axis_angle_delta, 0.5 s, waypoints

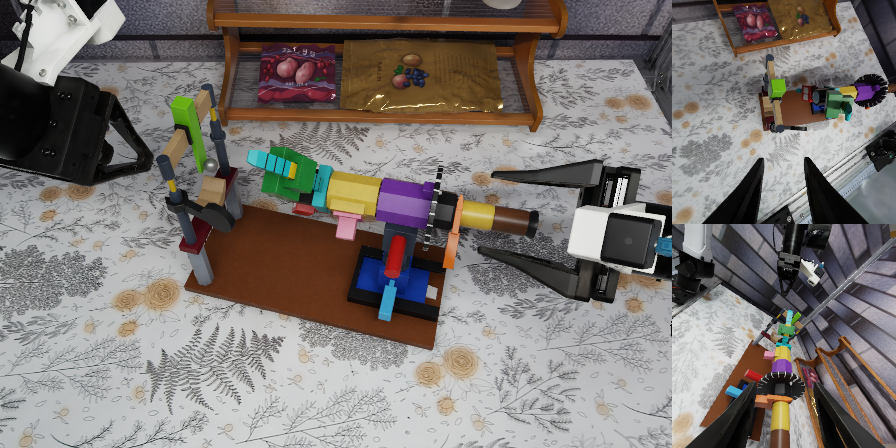R 236 -143 237, 30 95 -10, 74 -17 65, 60. L 277 174 268, 40 -39 -83, -40 -89 23, 44. Camera -30 4 590, 59 -2 -81, -2 -100 1

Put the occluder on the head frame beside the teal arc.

right position: 0.9 -2.1 -3.4; rotation: 0.16 -0.89 0.42 9.5; gripper: 6.0
left position: 0.0 0.0 0.0; rotation: -0.52 -0.62 -0.58 0.1; gripper: 4.3
